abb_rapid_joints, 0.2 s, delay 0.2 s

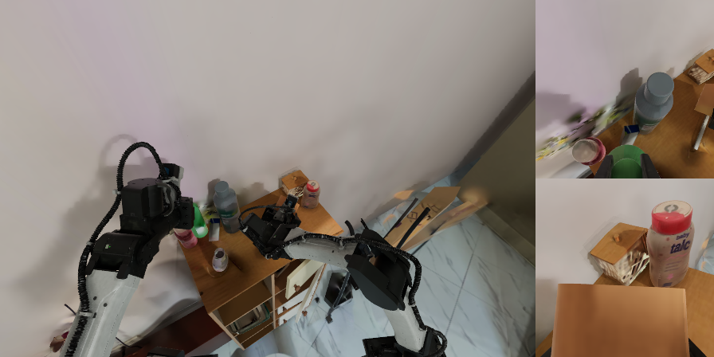R joints 52 122 87 -23 63 70, 409 -27 126, 85 -36 -39, -47 -85 -24, 70. L joints -12 68 78 -46 0 0, 340 240 327, 79 -16 -59, -20 -98 0, 19. Camera -47 47 866, 63 -3 -78, -8 -100 -3
T_ROB_R: MoveAbsJ [52.0,122.3,87.1,-23.1,63.1,70.0], vmax, fine, tool0;
T_ROB_R: g_MoveTo 69.6;
T_ROB_L: MoveAbsJ [-11.7,68.0,77.8,-45.9,-0.1,0.1], vmax, fine, tool0;
T_ROB_L: g_MoveTo 19.2;

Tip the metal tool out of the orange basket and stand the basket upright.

T_ROB_R: MoveAbsJ [52.0,122.2,87.7,-23.6,63.2,70.5], vmax, fine, tool0;
T_ROB_R: g_MoveTo 28.1;
T_ROB_L: g_MoveTo 0.0;
